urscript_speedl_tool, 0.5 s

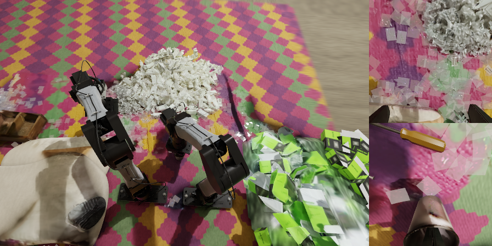R 0 855 354, 2 100 -2, 96 -2 -28, 3. L -325 776 511, -2 95 31, 99 -2 10, 88. Camera 907, 2 86 51, 100 -2 0

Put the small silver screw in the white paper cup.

speedl(in_tool([-0.001, 0.000, 0.002, 0.00, 0.00, 0.00]), a=5) # right
rq_move(255) # right
speedl(in_tool([0.000, 0.000, 0.000, 0.00, 0.00, 0.00]), a=5) # left
rq_move(12) # left
